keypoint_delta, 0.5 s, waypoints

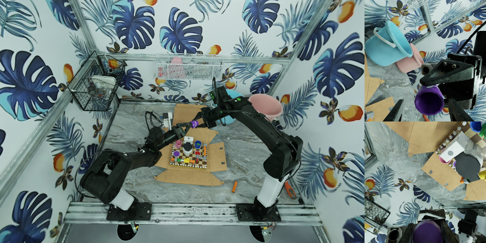R 90 596 492, -66 73 14, 35 47 -81, 34. L 46 598 476, 81 -7 58, 23 -87 -43, 53. Camera 854, 2 76 64, 100 -3 0

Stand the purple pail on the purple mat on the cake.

R500500500502503496498497504 L515496510502508498503499495
